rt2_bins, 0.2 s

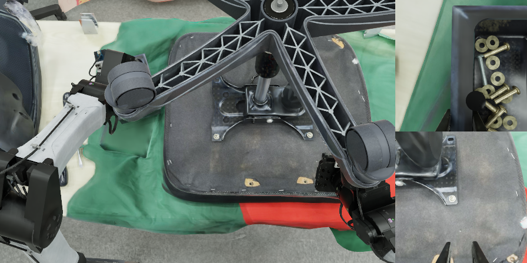R 283 -242 155, 66 1 -75, 2 -100 0, 24. L 426 264 76, 41 17 -90, 35 -94 -2, 22. Camera 62 37 909, 33 2 -94, 7 -100 0

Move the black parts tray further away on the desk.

0 128 128 128 128 128 128 190 150 132 128 128 130 120 225
